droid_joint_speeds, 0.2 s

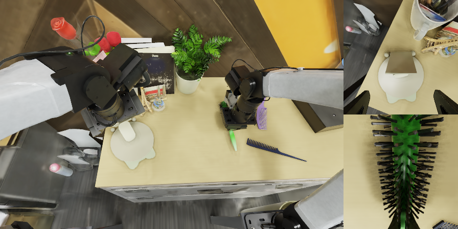R joints 12 107 64 -49 0 14, 306 -243 18, -2 -1 -100, -3 -100 1, 7. L joints -39 95 78 -61 -16 -64, 298 128 149, 34 9 -94, 43 -90 7, 90. Camera 50 9 556, 52 -7 -85, -7 -100 3

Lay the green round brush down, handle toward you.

[0.01, 0.00, 0.01, -0.02, 0.01, -0.02, 0.68, 0.00, 0.00, 0.00, 0.00, 0.00, 0.00, 0.03]
